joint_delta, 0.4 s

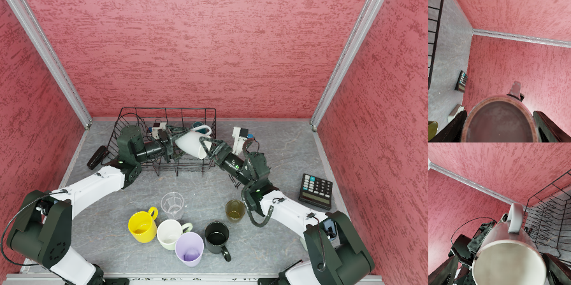R joints 28 82 43 47 -21 67, 364 -41 289, 65 75 10, 38 -21 -90, 99. L joints -22 94 61 28 42 -93, 401 24 269, 44 -89 -8, 14 -2 99, 73. Camera -107 -58 879, 63 -1 -78, 0 -100 1

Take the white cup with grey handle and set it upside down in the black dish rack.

R439377478292419433501 L558538622326517677459
